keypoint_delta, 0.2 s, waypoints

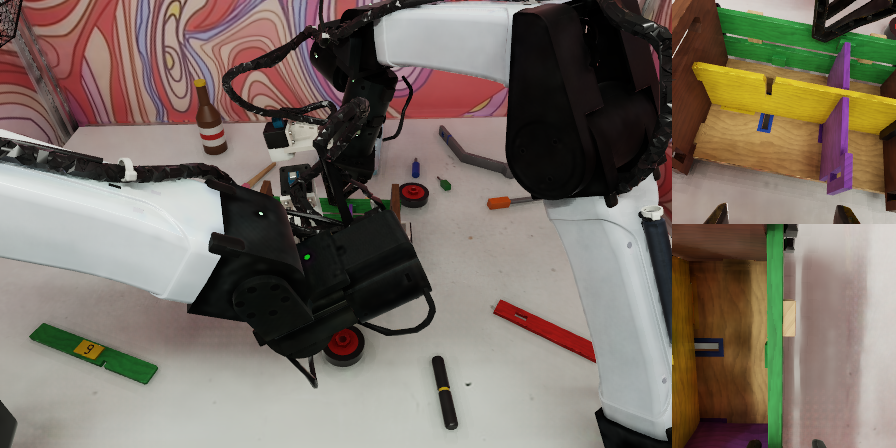R -10 405 508, -27 96 3, 8 -1 100, 21. L -35 382 343, 0 60 80, 100 -8 5, 49. Camera 495, -2 68 74, 100 3 0

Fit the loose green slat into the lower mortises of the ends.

R506486497502499492503501501 L468492506494519489487526470
